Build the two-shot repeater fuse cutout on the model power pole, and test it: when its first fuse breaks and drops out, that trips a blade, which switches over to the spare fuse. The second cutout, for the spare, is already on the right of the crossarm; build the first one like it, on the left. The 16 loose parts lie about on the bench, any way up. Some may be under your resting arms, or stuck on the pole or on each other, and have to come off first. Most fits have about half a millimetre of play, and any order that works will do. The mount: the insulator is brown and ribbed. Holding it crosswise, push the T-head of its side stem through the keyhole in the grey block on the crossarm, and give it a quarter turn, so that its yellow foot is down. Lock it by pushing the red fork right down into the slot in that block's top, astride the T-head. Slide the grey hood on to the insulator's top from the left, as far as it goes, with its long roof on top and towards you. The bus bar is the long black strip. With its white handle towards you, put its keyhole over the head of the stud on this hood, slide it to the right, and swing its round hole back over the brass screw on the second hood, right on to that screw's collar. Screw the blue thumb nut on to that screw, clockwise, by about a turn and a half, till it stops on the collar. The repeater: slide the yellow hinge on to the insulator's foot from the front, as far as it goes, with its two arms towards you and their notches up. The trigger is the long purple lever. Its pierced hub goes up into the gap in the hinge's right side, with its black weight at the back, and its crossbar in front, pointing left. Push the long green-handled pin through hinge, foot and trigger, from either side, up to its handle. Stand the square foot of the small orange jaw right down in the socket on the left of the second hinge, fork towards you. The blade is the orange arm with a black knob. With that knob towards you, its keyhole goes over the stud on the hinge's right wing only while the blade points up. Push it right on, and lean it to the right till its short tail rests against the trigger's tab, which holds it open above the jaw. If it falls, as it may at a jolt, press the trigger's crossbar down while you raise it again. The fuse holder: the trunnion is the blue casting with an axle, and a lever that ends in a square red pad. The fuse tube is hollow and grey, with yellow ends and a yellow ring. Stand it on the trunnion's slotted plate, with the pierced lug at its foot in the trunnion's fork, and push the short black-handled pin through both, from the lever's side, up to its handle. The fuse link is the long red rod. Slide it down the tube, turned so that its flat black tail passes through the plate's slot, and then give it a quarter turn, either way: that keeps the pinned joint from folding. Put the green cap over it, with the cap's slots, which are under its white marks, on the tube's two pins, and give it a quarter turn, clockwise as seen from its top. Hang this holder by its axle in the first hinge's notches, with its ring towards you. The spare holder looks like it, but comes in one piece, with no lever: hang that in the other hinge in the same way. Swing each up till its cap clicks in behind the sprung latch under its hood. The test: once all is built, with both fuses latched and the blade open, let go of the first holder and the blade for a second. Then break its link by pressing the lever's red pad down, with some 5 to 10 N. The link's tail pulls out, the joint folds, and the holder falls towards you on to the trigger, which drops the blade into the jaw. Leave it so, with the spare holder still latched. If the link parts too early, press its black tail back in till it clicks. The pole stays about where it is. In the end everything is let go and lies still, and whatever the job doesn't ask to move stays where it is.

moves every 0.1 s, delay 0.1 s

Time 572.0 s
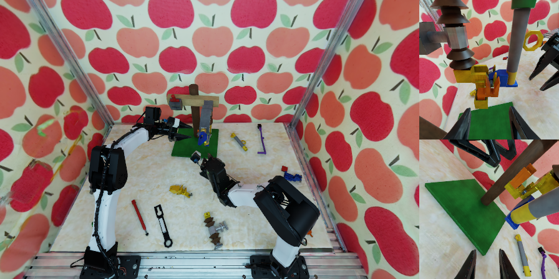C549 R493670364471529591568439541028 L475652389599511496492537407046

L494486492499506495500
L494487492499506495500
L494486493499506495500
L494485494499506494500
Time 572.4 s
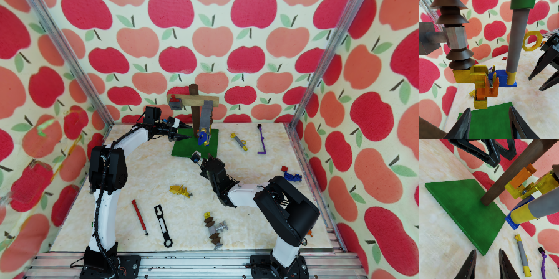C549 R493670364471529591568439541028 L475653388599512495491536407046

L494485494500506494500
L494485494500505494500
L494485494500505494500
L494486494499505494500
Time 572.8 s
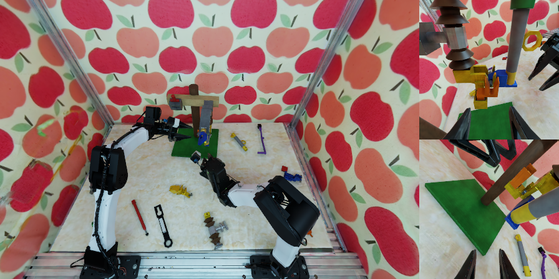C549 R493670364471529591568439541028 L475653389599512495491537407046

L494485493499506494500
L494485493499506494500
L494485493499506495500
L499484495499502499460
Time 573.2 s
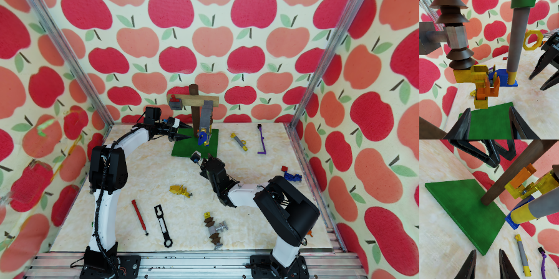C549 R493670364471529591568439541028 L475653389599511495492536407046

L503483497499498502460
L506483499500496505474
L505481499501497503500
L506476497502496505500
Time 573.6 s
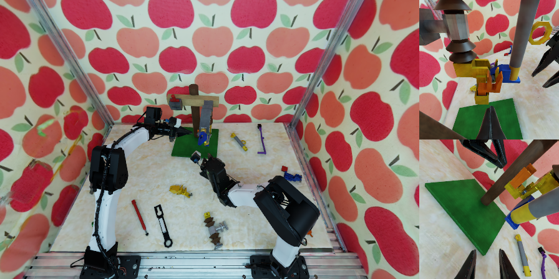C549 R493670364471529591568439541028 L476656390598518500494533406000

L505470499503494507500
L504466500504493508500
L503460499506491510500
L502459498507489513500
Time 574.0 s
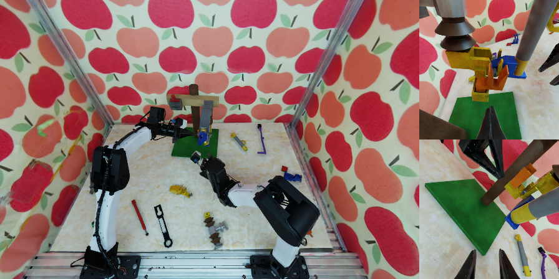C549 R493670364471529591568439541028 L478658391596528506497530405000

L500460497507488515500
L498462497507488516500
L496466497506492511500
L495469497505496505500
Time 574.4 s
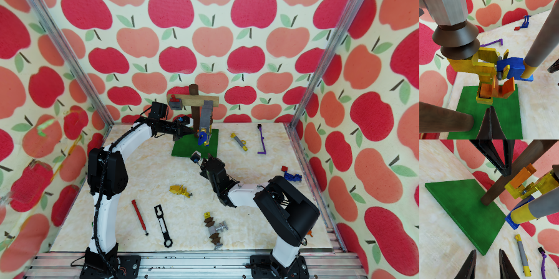C549 R493670364471529591568439541028 L479656391586547520503534406000

L495470496504499500500
L497469496504500497500
L499466496504501495500
L500464496505502494500
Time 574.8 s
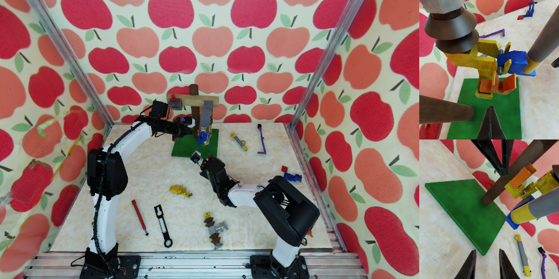C549 R493670364471529591568439541028 L478657392583552522504534406000

L500464495505502494500
L500464495505502494500
L500464495505502494500
L500464495505502494500
L500464494504502494500
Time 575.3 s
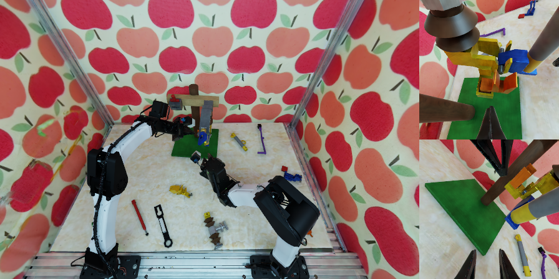C549 R493670364471529591568439541028 L478657392583552522504534406000

L501466495504503494500
L501472495503503494500
L502475495502503494500
L502475495502503494500
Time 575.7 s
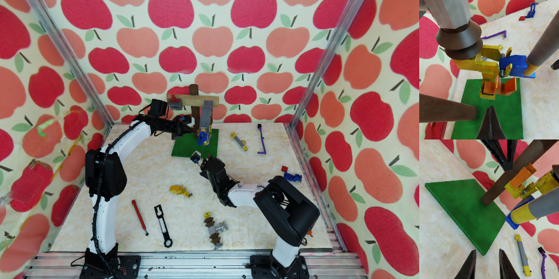C549 R493670364471529591568439541028 L477654391583551523504536407000

L502476495502503494500
L502475495502503494500
L502476495502503494500
L502476495502503494500
L502476495502503494500
L502476495502503494500
L502476495502503494500
L503477495502503495500
L502479496502502496500
L501485498502501497500
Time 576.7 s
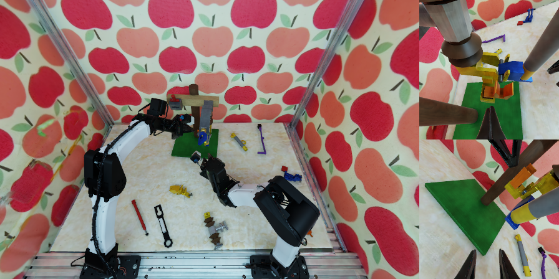C549 R493670364471529591568439541028 L478650391585548522503537407000

L500493499
L499497500
hold
hold
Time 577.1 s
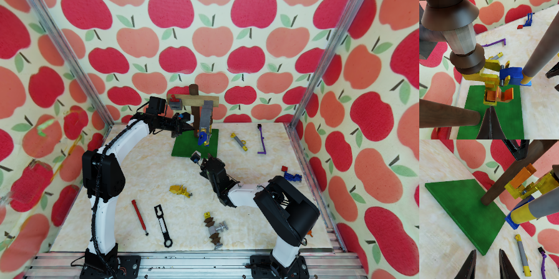C549 R493670364471529591568439541028 L478648390586547522503538407000

hold
L497499502
L497499502499499499500
L497499502
L498500502
hold
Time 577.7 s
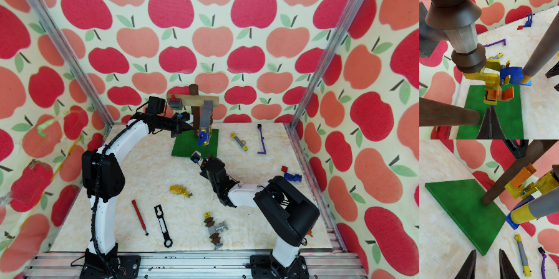C549 R493670364471529591568439541028 L478648390586547522504537407000

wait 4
L504501501
L509502500
L513502500
L514504500
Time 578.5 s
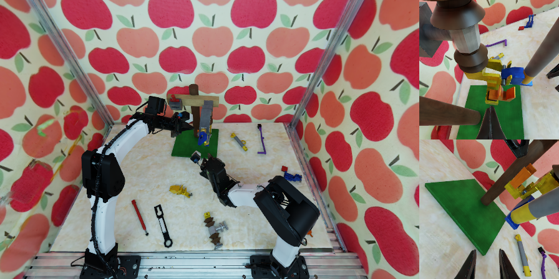C549 R493670364471529591568439541028 L478647391586546523505537407000

L516506500501500501500
L516507500
L514510502
L511513504
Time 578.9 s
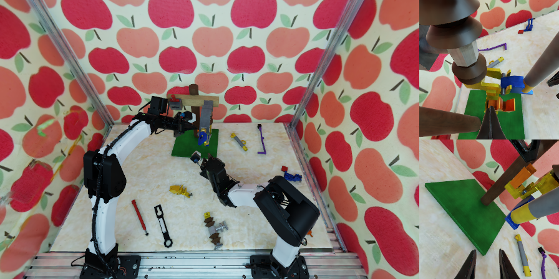C549 R493670364471529591568439541028 L482646390587544522504538408000

L508516506500498502500
L506518507500498503500
L503521508499498503500
L501525508499498503500
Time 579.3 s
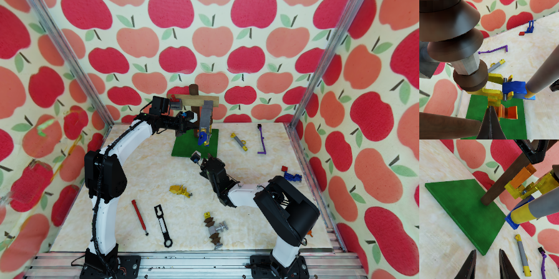C549 R493670364471529591568439541028 L483645390587543523504540408000

L501527509498498503500
L502529509498498504500
L502530507497498504500
L502531507497498504500
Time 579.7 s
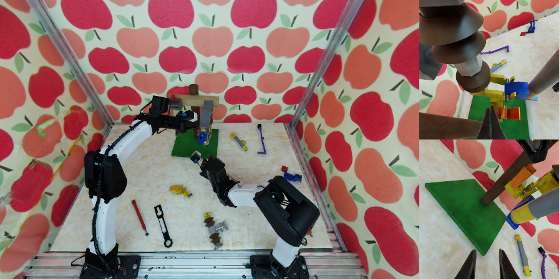C549 R493670364471529591568439541028 L483645391588542523504541409000

L502530507497498504500
L502530506496498504500
L502531506496498504500
L501531506496498504500
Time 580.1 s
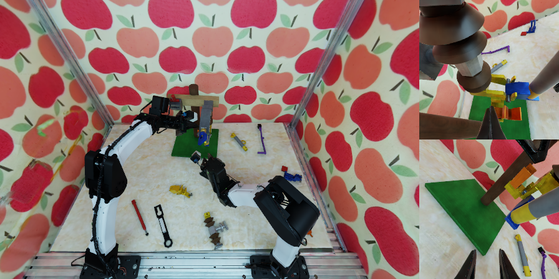C549 R493670364471529591568439541028 L484645391588542524505542409000

L502531506496498504500
L502531506496498504500
L502531506496498504500
L501531506496498504500
L501531506495498504500
L502532505495498504500
L502532505495498504500
L500500500500500500500
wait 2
L502502499
L502505498497500502500
L502508497495500503500
L502508497495500503500
L502514497494500504500
L502521498493499505500
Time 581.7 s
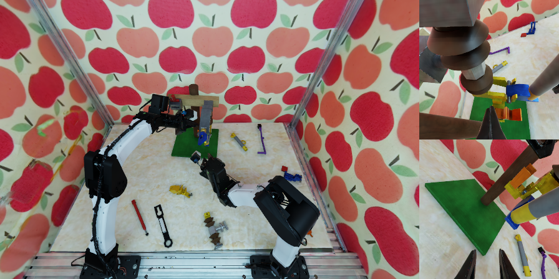C549 R493670364471529591568439541028 L483643391588542523504541409000

L502523500493499504500
L502525502494499504500
L503525503495499504500
L503524503495499504500
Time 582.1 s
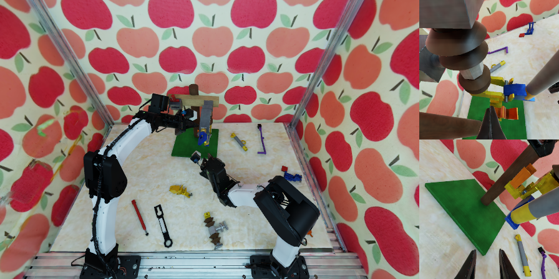C549 R493670364471529591568439541028 L483643390587543522504539408000

L503524503495499504500
L503525504495499504500
L503526504495499504500
L503527504495499504500
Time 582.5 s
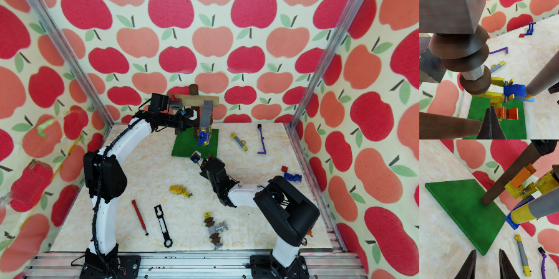C549 R493670364471529591568439541028 L483642390587543522504539408000

L503527503495499504500
L503526503496499504500
L502526503496499504500
L502526503496499504500
L503526503496499504500
L503526503496499504500
L502526503496499504500
L500500500500500500500
hold
hold
L502501499
L502501499
L500500500
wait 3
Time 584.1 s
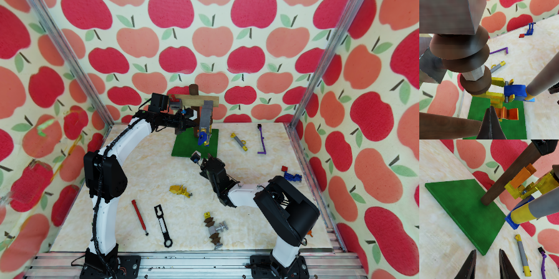C549 R493670364471529591568439541028 L483642390588543522504539408000

hold
L500502500
L500503500
L500504500
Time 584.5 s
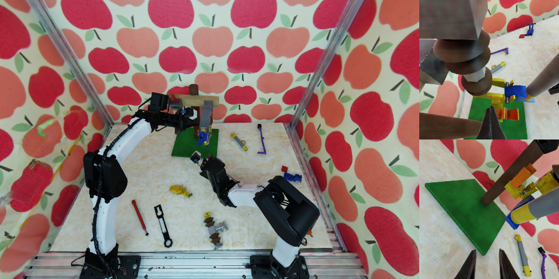C549 R493670364471529591568439541028 L483641390588543522504540408000

L500504500
L500505500
L500505500
L500505500
L500505500
L500505500
L500504500
L500504500
L500504500
L500504500
L500504500
L500504500
L500504501
L500504501
L500504501
L500504501
L500503501
L500503501
L500503501
L500503501
L500503501
L500503501
L500503501
L500503501
L500503501
L500503501
L500506501
L500509502499499500500
L500512503498499500500
L501514503
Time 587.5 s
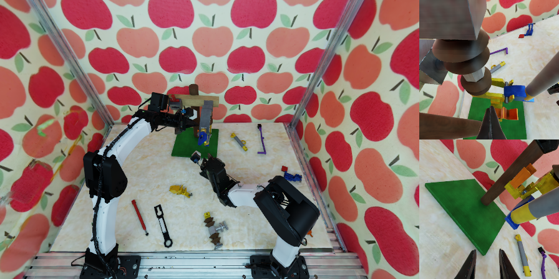C549 R493670364471529591568439541028 L483642390588543522504539408000

L500512503
L500512502
L500512502
L500511502
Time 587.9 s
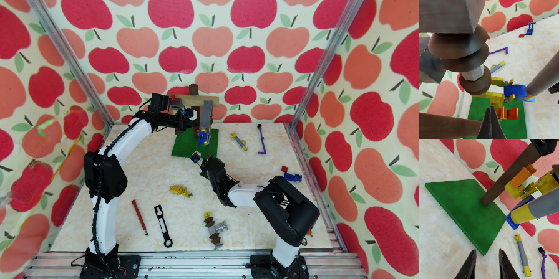C549 R493670364471529591568439541028 L483642390588543522504539408000

L500509502
L500510502
L500510502
L500510502
L500510502
L500510502
L500509502
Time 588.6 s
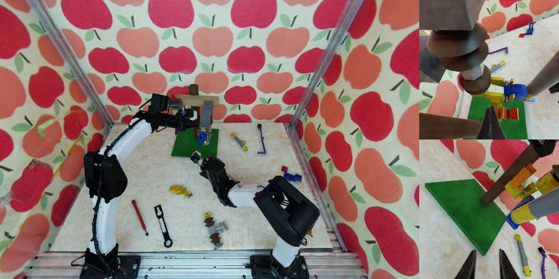C549 R493670364471529591568439541028 L483643390588543522504539408000

L500507501
L500504501
hold
hold
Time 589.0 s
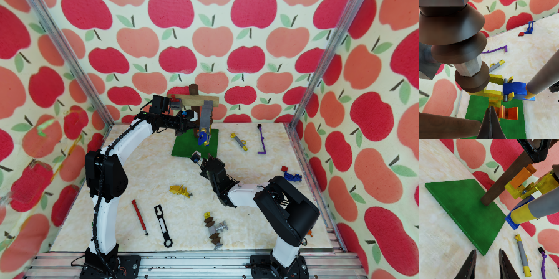C549 R493670364471529591568439541028 L483645390587543522504538408000

hold
L500502500499500501500
L500503501
L500505501
L501504500
L501502500500500502500
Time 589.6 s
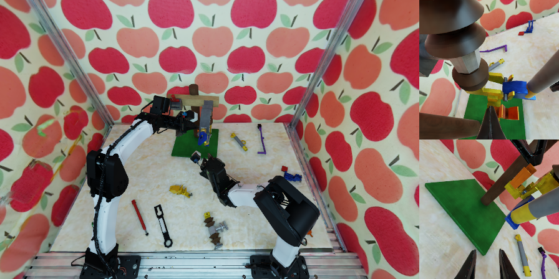C549 R493670364471529591568439541028 L484646391587544521504537407000

L501502500
L501504500
L501504500
L501504500500500502500
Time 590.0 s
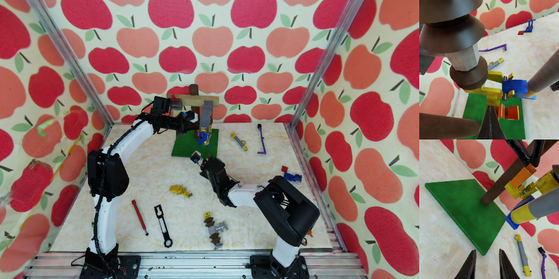C549 R493670364471529591568439541028 L484648391587544521504536407000

L501505500
L501506500
L501506500500499503500
L501505500
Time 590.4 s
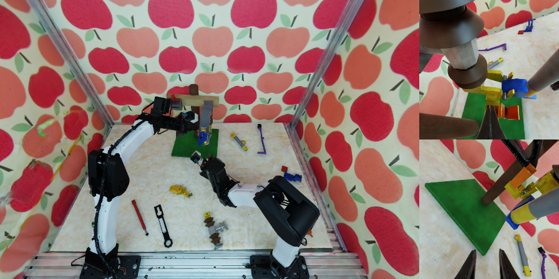C549 R493670364471529591568439541028 L484648391587545521504536407000

L501505500
L500505501
L500505501
L500505500
L500505500
L500504500
L500504501
L500504501
L500504500
L500503500
L500503501
L500503500
L500503500
L500504500
L500503500
L501505500
L502506500502499502500
L503507500502499502500
L504505500503499502500
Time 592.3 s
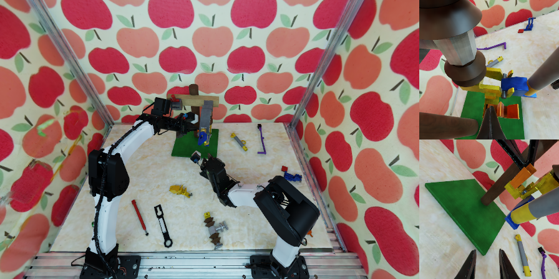C549 R493670364471529591568439541028 L483651391587546521504534406000

L503500502504499502500
L501500503504499502500
L501501503503499502500
L501503503503499502500
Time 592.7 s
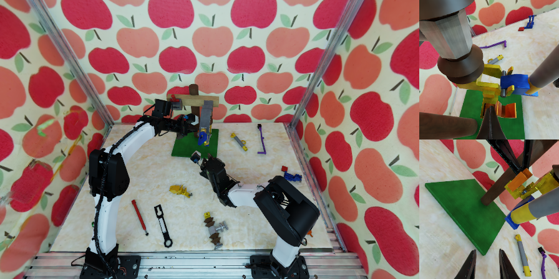C549 R493670364471529591568439541028 L484652391587545521504536407000

L501504504503499502500
L501506504
L501506503
L501505503
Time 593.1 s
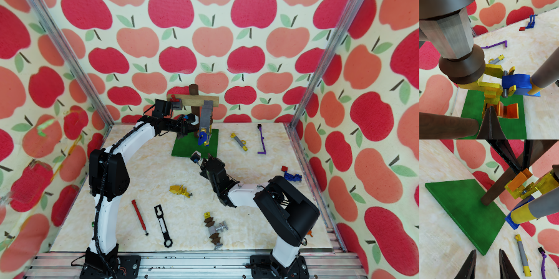C549 R493670364471529591568439541028 L484652392587545522504537407000

L501505502
L501503502
L501503502
L501503502
L501503502
L500503502
L501503502
L501503502
L501503502
L501503502
L500503502
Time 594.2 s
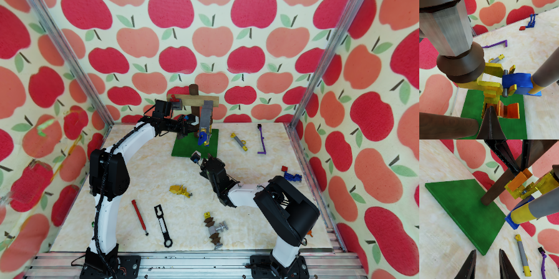C549 R493670364471529591568439541028 L484653392586545522505537407000

L501502501
hold
hold
hold
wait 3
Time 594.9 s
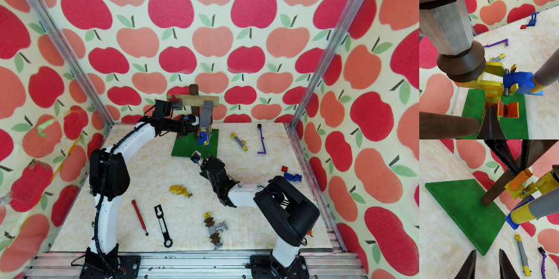C549 R493670364471529591568439541028 L484653392586545523505538408000

hold
hold
R494507494493498502521 L492497496
R487515489485496504521 L484493492
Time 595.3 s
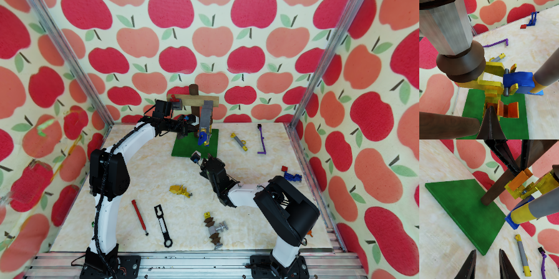C549 R494670364471530591568440541037 L484653393586545523504538408000

R483520482478496505512 L477489488
R479519478475496507500 L470485485
R482518473473497507500 L473480486498495500540
R486518470472499507500 L479472488500491499540
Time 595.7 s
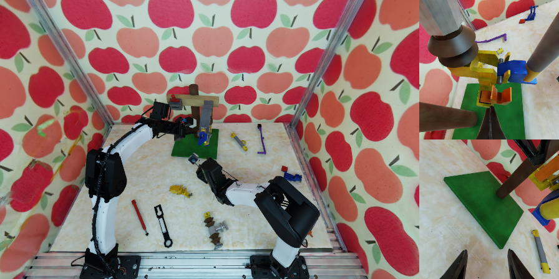C549 R488677359466547582569453555048 L478657390584549523505536407014

R490518467471500506500 L485462493503485497526
R492516464471501505500 L487456501506478495500
R495514461471503504500 L489454507508474492500
R498512459471504503500 L491454510509472491500
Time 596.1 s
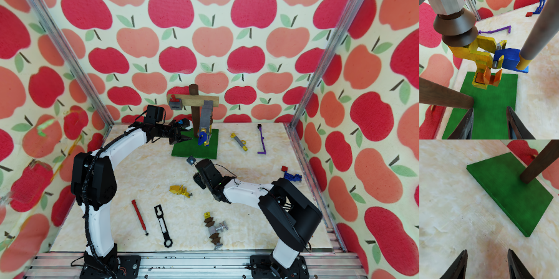C549 R486682351464565567571472565048 L473654387577552537520535409040

R501509457470506502500 L490452512510472488500
R504507456470507501500 L488450513511472486500
R507504454470508500500 L486446514512472484500
R509502452471509499500 L485443514513472483500
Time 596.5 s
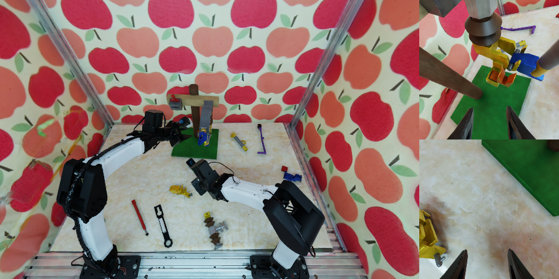C549 R485684340466580549575491566048 L472651389567546558545537419040

R512499450471510498500 L485441512514472482500
R514497449471510497500 L484440510514473480500
R517494448472511495500 L483439508514473479500
R519491447472512494500 L481438507515474478500
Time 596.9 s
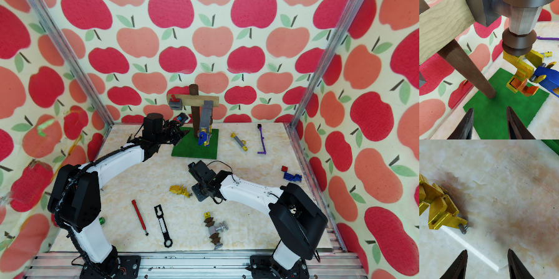C549 R487684328471591530580506559048 L469644391554535577568537436040

R521488446472513493500 L480438505515475477500
R523486446472514492500 L478438503516476476500
R524485447474514491500 L477438500516477475500
R525484447475514490500 L477439498516477474500
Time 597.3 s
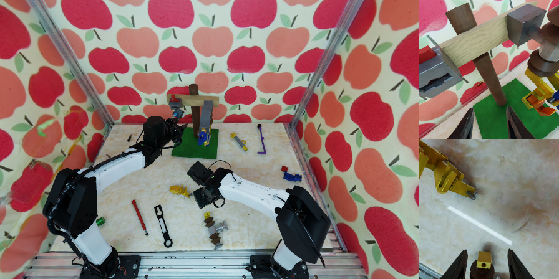C549 R491681315479597511587514547048 L466637392538521590585530457040

R519499460482510492500 L476439494517478473500
R513512473488506494500 L475440492517480473500
R509514483493503495500 L478448492515485478500
R508512487494502496500 L477449491514486477500
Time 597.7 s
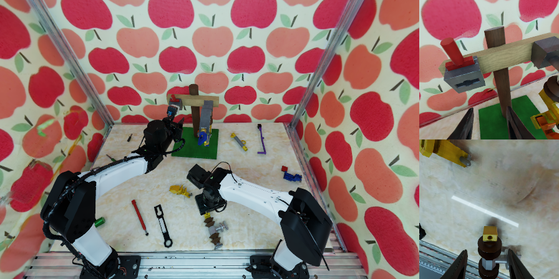C549 R494682308484599500591515538048 L462630391522507597596517477040

R506507490496501497500 L478450489514487477500
R506506492496501497500 L481455489513489480500
R507506491496500496500 L486459495511493485500
R507506491496500496500 L488464501509496489500
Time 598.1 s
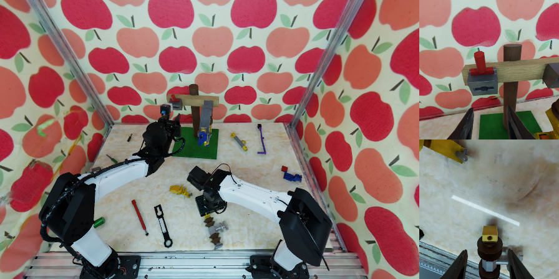C549 R494682308483599500592515537048 L459625390511498599599506489040

R507506491496500496500 L491468505508499492500
R507505491496500496500 L493468507508500493500
R507505491496500496500 L495470509507500494500
R507505491496499496500 L495475511506500495500
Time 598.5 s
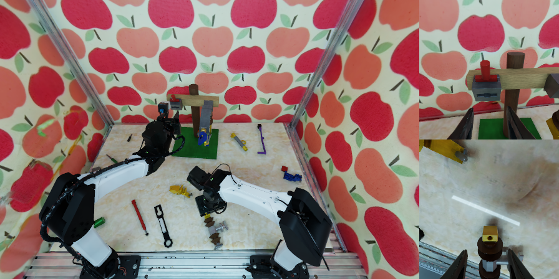C549 R494682307483599500592515537048 L458622391510495599600503491040

R508505491496499496500 L494480512505501495500
R507505491496499496500 L494482510504501496500
R508506491496499496500 L495481507504501496500
R508506491496499496500 L496480504504501496500
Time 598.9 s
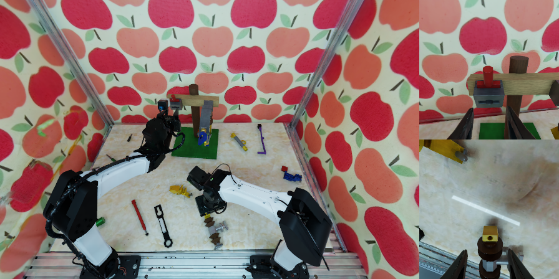C549 R494682307483599500592515537048 L457621394508494600600502492040

R508506491496499496500 L497481503504502496500
R508506491496499496500 L497483503504502496500
R508505491496499496500 L497484503504502496500
R507505492496500496500 L497484503504502496500
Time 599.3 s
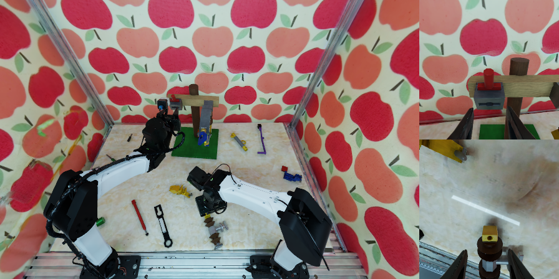C549 R494682307484599500592515537048 L457620394508494599600502492040

R505504494497500497500 L497483502504502496500
R504503494497500497500 L497483502504502496500
R504503495497499498500 L497483502504502497500
R504503495497499498500 L497483502504502497500
R504503495497500498500 L497483502504502497500
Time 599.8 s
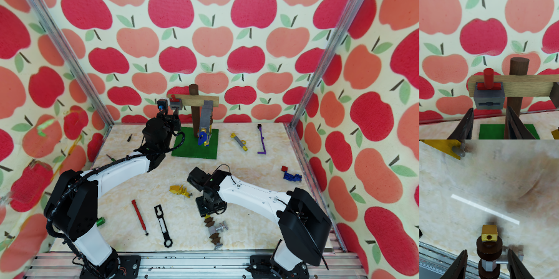C549 R494683307484599499592515537048 L457620394508494599600502492040

R505502496498500498500 L497483502504502497500
R505503496498500498500 L497483502504502497500
R505503496498500498500 L497484502504501497500
R504502496498500498500 L499486501503501497500
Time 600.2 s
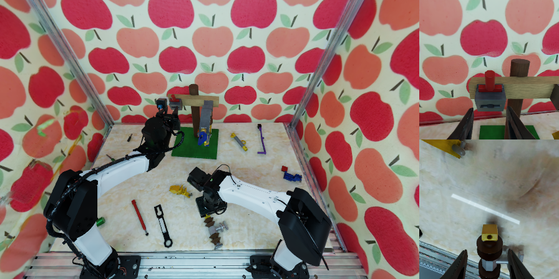C549 R494683306484599499592515537048 L457619394508493599600501492040

R504501496498500498500 L500491500502501498500
R504501497 L501494499
R504501497 L500495499
R504501497 L500495499
